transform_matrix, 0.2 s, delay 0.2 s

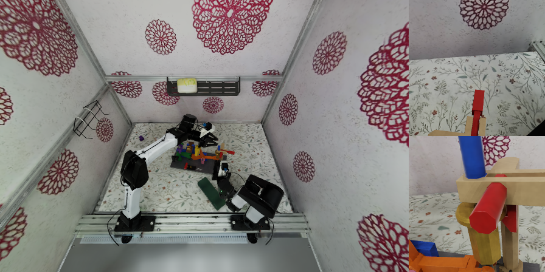R 286 -149 138, 100 9 -5, 8 -99 -11, 40. L 353 -127 267, -14 -95 -30, -99 14 0, 27. Camera -118 -61 887, 64 -1 -77, -1 -100 0
right matrix: 0.055 0.083 0.995 0.286 -0.109 -0.990 0.088 -0.149 0.992 -0.113 -0.046 0.138; gripper: 0.040
left matrix: -0.039 -0.990 -0.136 0.353 -0.295 0.141 -0.945 -0.127 0.955 0.003 -0.297 0.267; gripper: 0.027

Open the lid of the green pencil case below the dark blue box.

right matrix: 0.300 0.191 0.935 0.238 -0.094 -0.969 0.228 -0.181 0.949 -0.156 -0.273 0.138
left matrix: -0.149 -0.972 -0.182 0.317 -0.429 0.230 -0.874 -0.099 0.891 -0.052 -0.451 0.283; gripper: 0.026
